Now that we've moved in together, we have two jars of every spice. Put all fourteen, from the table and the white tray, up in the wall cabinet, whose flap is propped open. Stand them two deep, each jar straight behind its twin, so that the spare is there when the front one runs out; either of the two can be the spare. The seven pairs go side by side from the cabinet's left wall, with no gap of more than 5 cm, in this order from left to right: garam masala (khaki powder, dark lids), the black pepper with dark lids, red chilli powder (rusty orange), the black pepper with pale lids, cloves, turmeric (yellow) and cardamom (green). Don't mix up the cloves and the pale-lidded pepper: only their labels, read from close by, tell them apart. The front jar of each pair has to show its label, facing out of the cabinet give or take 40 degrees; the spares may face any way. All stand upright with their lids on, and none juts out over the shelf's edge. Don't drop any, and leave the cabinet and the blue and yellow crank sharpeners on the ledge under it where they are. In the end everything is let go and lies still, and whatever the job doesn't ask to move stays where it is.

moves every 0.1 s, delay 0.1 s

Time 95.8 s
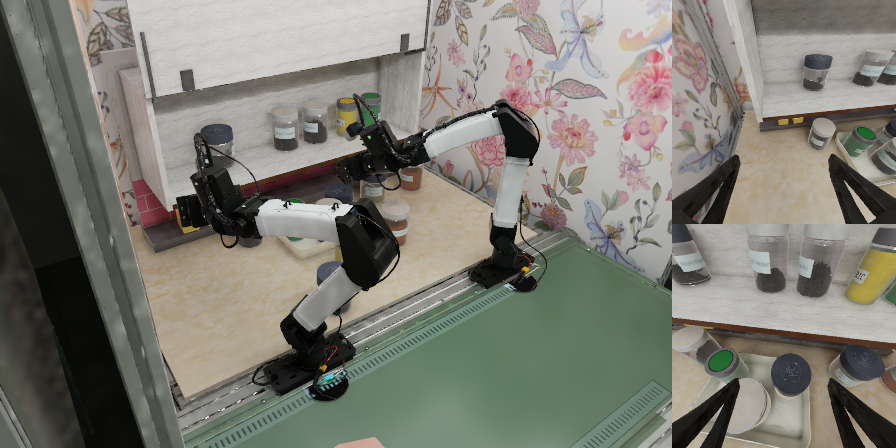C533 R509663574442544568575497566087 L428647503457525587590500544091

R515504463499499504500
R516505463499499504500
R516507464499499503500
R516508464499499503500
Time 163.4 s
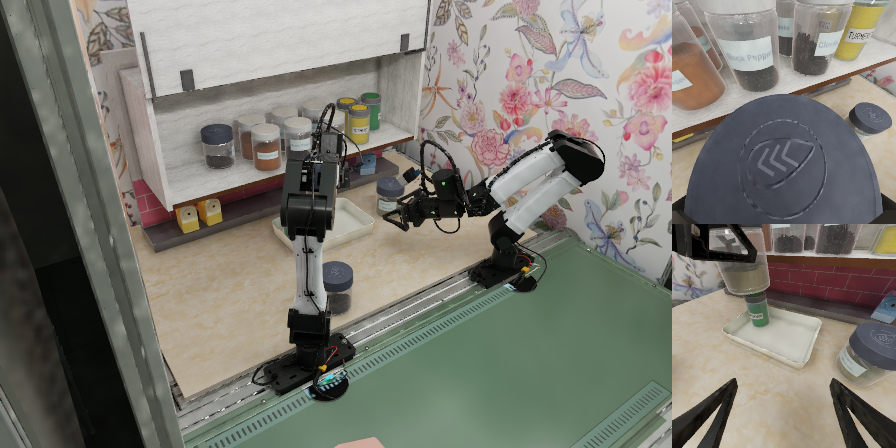C533 R540685552417535543547501588091 L490663561485547587599500517085

R480499465500470497500 L459483471497491500490
R480497467500470498500 L459484471497491500490
R483494477500478499500 L472488478498494500490
R483492477501478501500 L473489478498496500490
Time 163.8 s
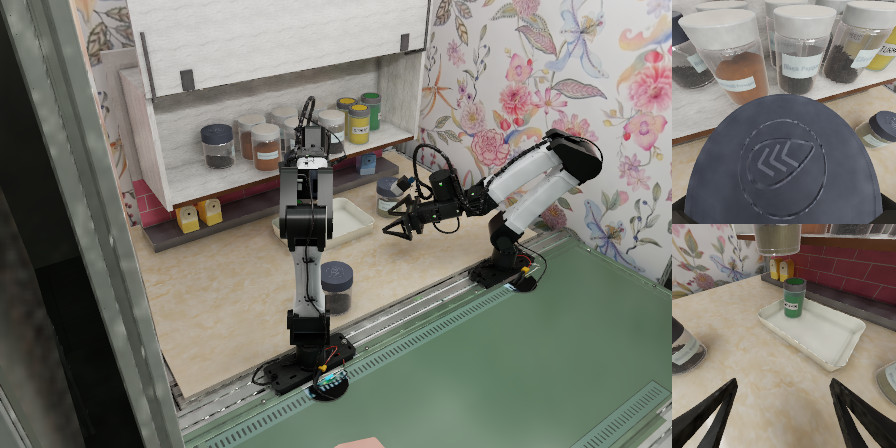C533 R536688542410541518520501598091 L477658554476548584596500528085

R482492476501477501500 L471489478498496500490
R485492481501481502500 L475491480498497500490
R483489480501480503500 L471488479498496501490
R482487479501478504500 L471487478498497501490
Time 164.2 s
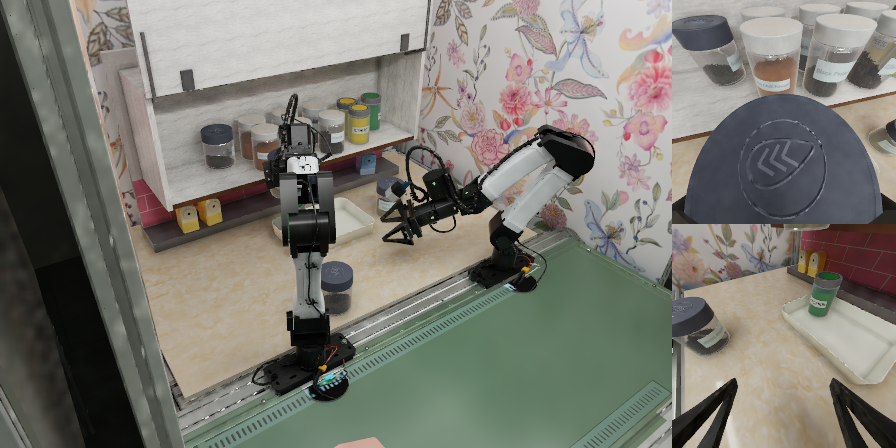C533 R533690535410544500501502600091 L468655550470548582594500535085

R482487483501482504500 L477488482
R482487482501480504500 L472485480500497501490
R482488479501478505500 L471481480501498501490
R484489483501481504500 L477481483501499501490
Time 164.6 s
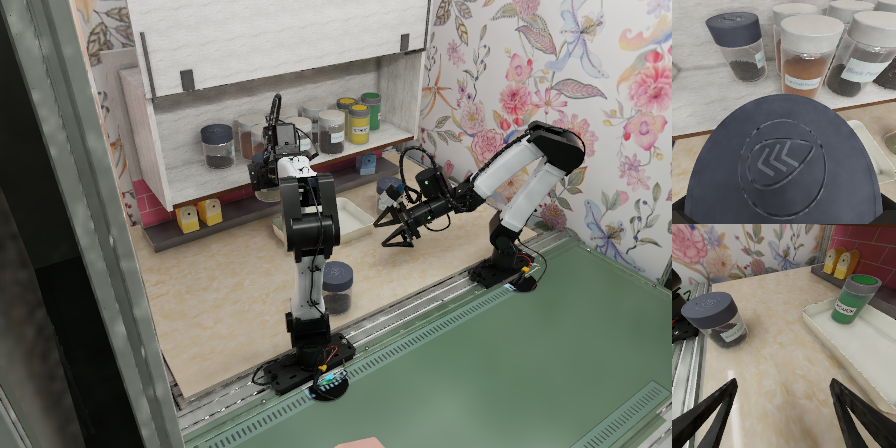C533 R530690530412545483482502598091 L459655545466550579592500540085

R484490482501480504500 L473480482501498501490
R484491481501478504500 L472479482501498501490
R486492484501481503500 L477479485
R487495483501480503500 L473478482502498501490
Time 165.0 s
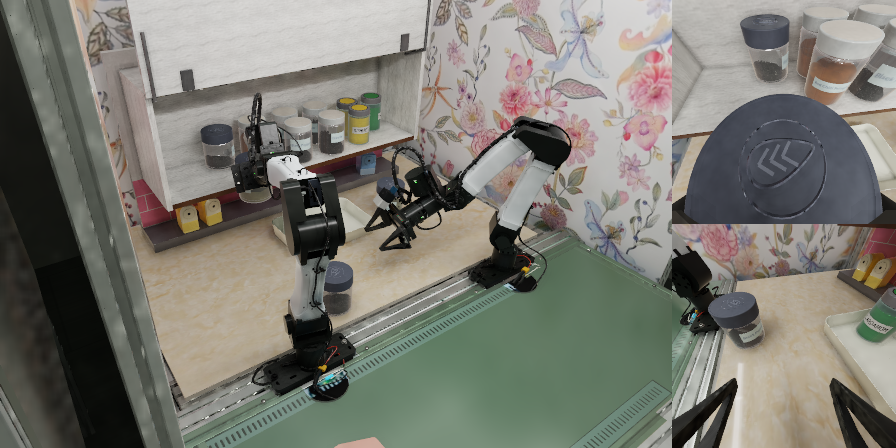C533 R526690524417544467464502593091 L448653540461551577589500545085

R488497480500478502500 L472478482502498502490
R489499483500481501500 L478479485
R490500482500480500500 L476479484501499502490
R492500482500480500500 L478480486501500502490
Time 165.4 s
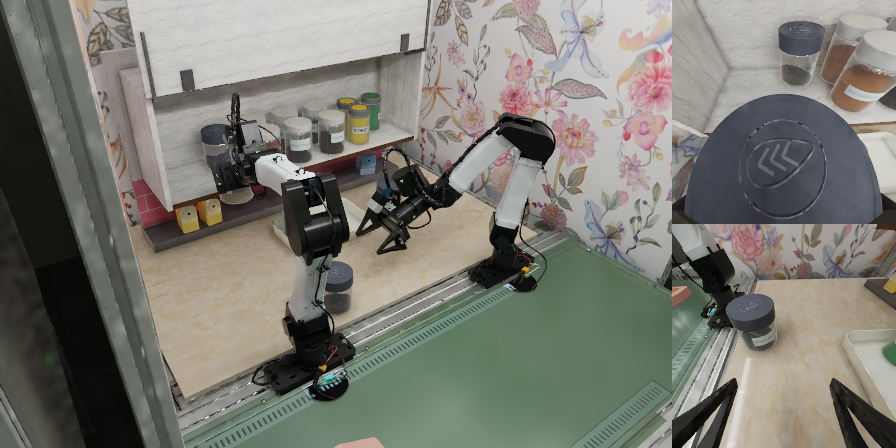C533 R523690519424543452447500585091 L438650535456551574586500551085

R492501483500480499500 L478481486501500501490
R495501486499485499500 L485486490
R498502487499487499500 L489490493500501500490
R499502487499488499500 L491493495
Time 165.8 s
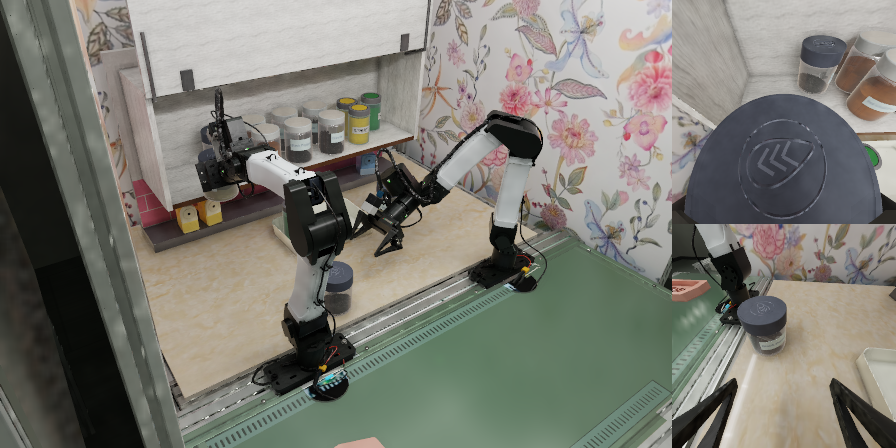C533 R520690516431544442435499576091 L430646530452549573584500555085

R497502488499488499500 L490494495499502500490
R497501489498489499500 L489493494499501500490
R498501490498490498500 L492492495
R499501490498491498500 L494492496500501500490
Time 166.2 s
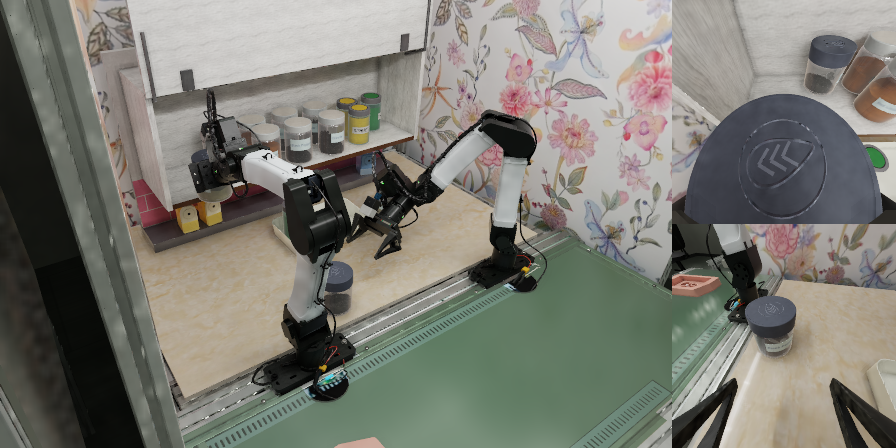C533 R519690514437544437429499570091 L426646529452550572583500556085

R498501491498492498500 L494492496
R498502491498492498500 L493493496
R498502492498493498500 L494493497
R499501494498494498500 L497493498
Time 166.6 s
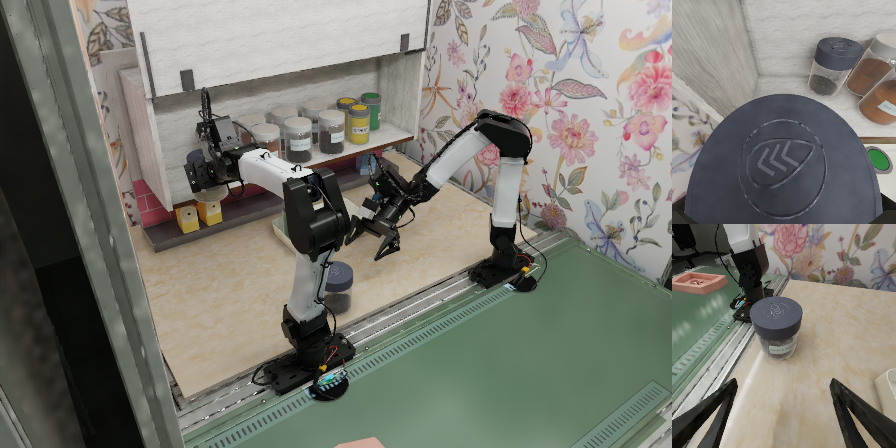C533 R518691512440545433425499566091 L424645527451550571582500557085

R500500495498496499500 L500493499
R500500496497497499500 L501493500
R500500496497497498500 L501493499
R500500497497497498500 L501494499
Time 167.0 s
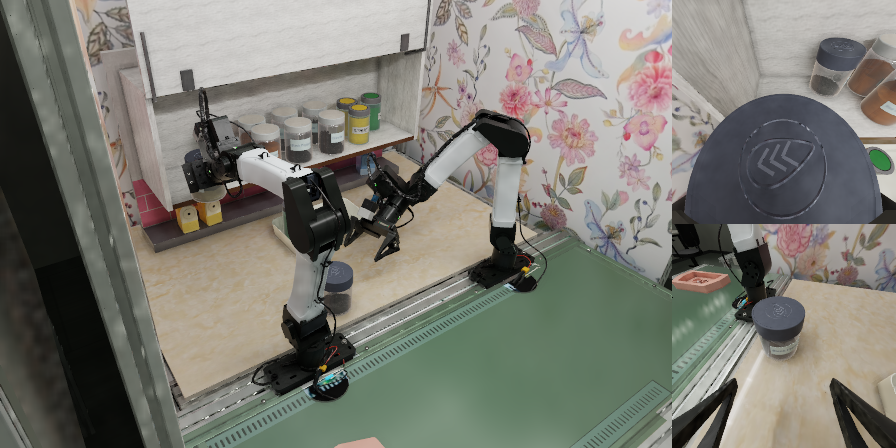C533 R518691511442545432424499565091 L423645527451550572583500556085

R500500497498498499500 L501495499
L501497500
hold
hold
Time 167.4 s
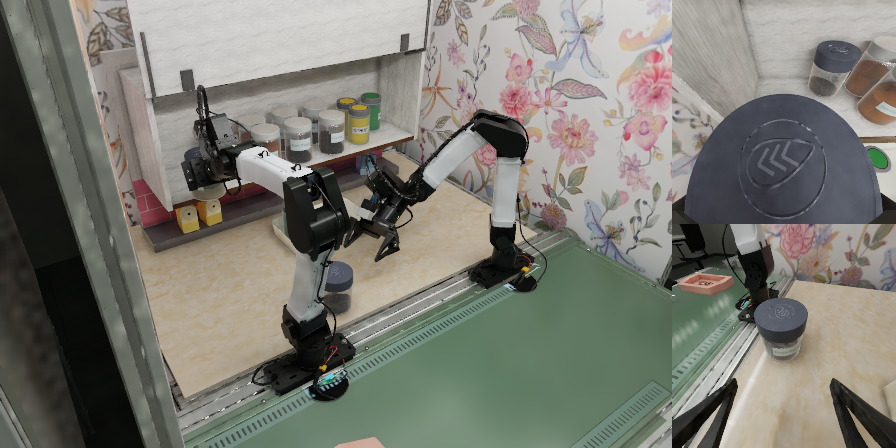C533 R518691511444544430422501563091 L423644527452550573584500555085

hold
hold
R491506490
R482512479
R476514474
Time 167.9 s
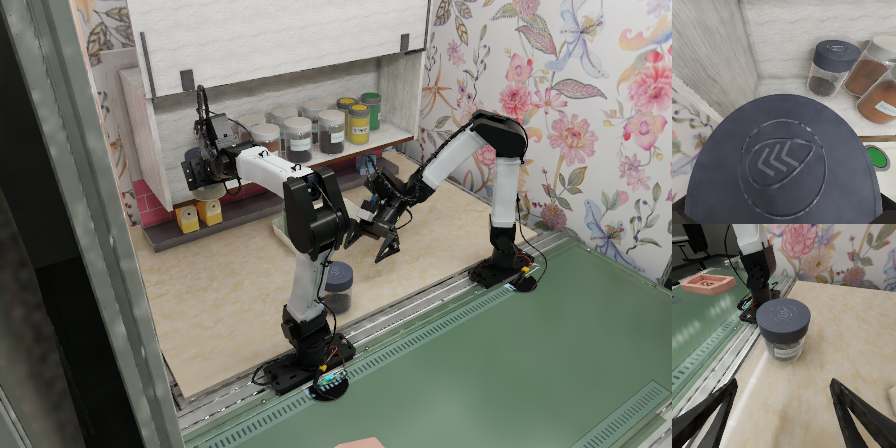C533 R518692508446544429421502561091 L423644527453550573584500555085

R470511477501504502500
R466507481501506504500
R464506481501507505500
R464508480501507504500
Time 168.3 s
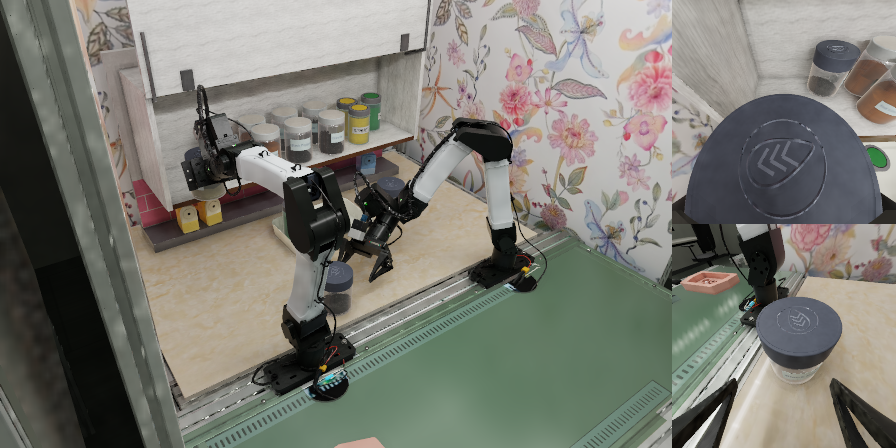C533 R513698497449545426419504558091 L423644527453550573584500555085

R465508481501507504500
R466507483501507504500
R472505488501506504500
R476503492501506504500
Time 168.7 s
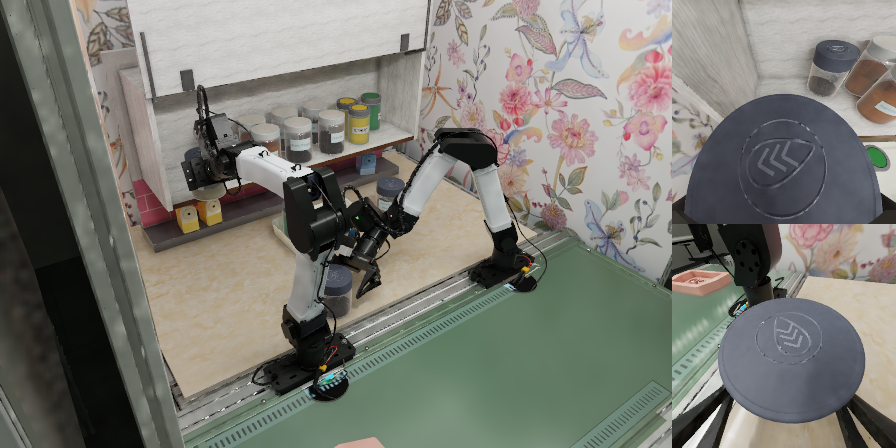C533 R505703488449545427419504559091 L423644527453550573584500555085

R483500498501506503500
R486497503501506503500
R489496505501505503500
R490496506501505503500
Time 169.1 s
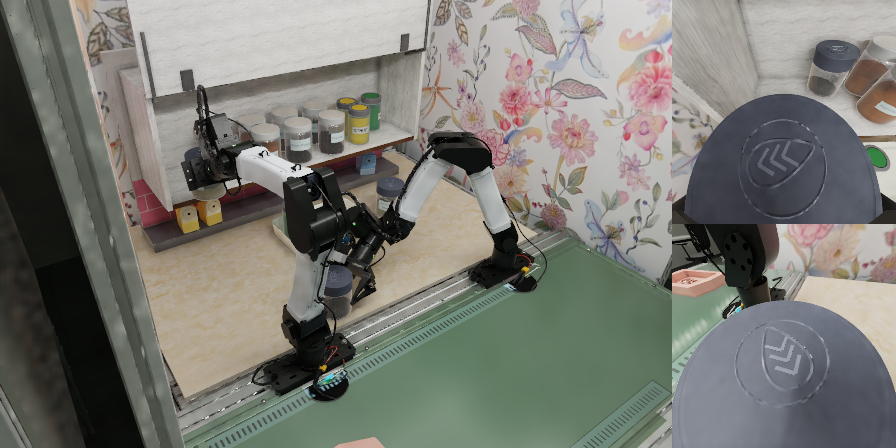C533 R503705486448545427420503560091 L423644527453550573584500555085

R491496506501505503474
R491497506501505503474
R493497505501504502482
R494497503501503502482
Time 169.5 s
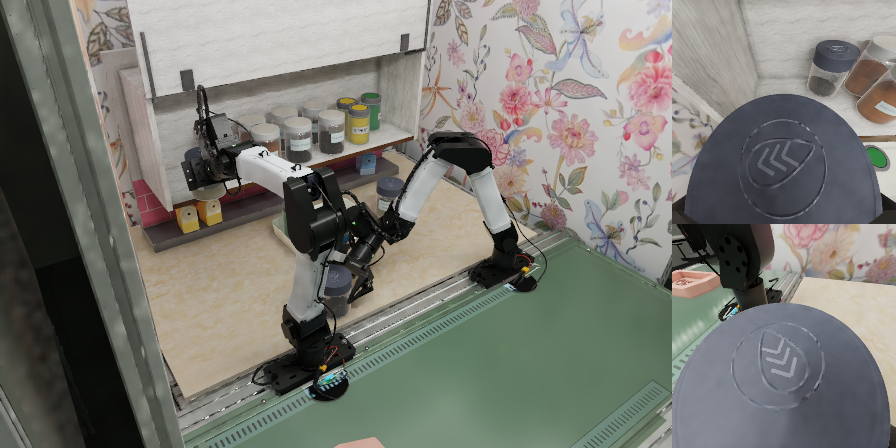C533 R502704486446544429421503562084 L423644527453550573584500555085

R496498502501502502482
R499490506
R501483509500499502490
R502470508
